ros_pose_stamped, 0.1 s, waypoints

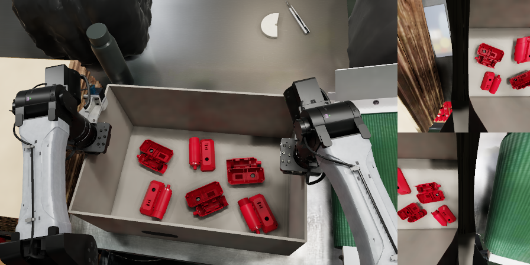R 417 -144 164, 10 -3 -99, -8 -100 2, 6. L 461 311 164, 11 0 -99, -9 -100 -1, 6. Camera 161 -5 849, 44 11 -89, 4 -99 -10
right_pose: {position: {x: 0.4169, y: -0.1444, z: 0.1643}, orientation: {x: 0.998, y: -0.041, z: 0.051, w: 0.011}}
right_gripper: {position: 0.0062}
left_pose: {position: {x: 0.4615, y: 0.3106, z: 0.1640}, orientation: {x: -0.997, y: 0.044, z: -0.056, w: 0.004}}
left_gripper: {position: 0.0059}

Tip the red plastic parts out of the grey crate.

right_pose: {position: {x: 0.4162, y: -0.1294, z: 0.1893}, orientation: {x: 0.996, y: -0.044, z: 0.068, w: -0.029}}
right_gripper: {position: 0.0000}
left_pose: {position: {x: 0.4574, y: 0.2904, z: 0.1840}, orientation: {x: -0.996, y: 0.067, z: -0.052, w: -0.033}}
left_gripper: {position: 0.0000}
